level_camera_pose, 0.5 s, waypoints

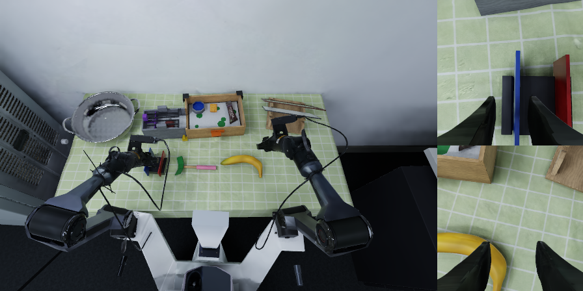R 212 769 420, -11 85 52, 97 -1 22, 35. L -280 851 385, 4 89 46, 100 0 -10, 26. Camera 938, 2 89 46, 100 -2 0
R553692355489585552597499522035 L430713346504589546600500490026

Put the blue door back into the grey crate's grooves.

R553692355489585552597499523036 L430715346505589545599500490026
